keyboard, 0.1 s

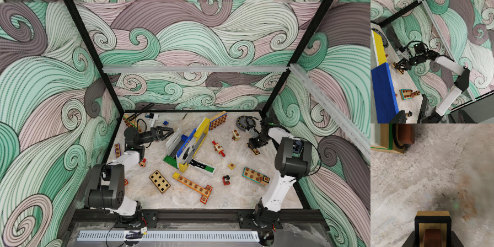R 428 842 519, -12 97 20, 94 5 35, 31. L -77 590 452, 97 -8 25, 4 -88 -47, 53. Camera 876, -1 76 65, 100 1 0

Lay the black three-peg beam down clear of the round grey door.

R> f2 x31
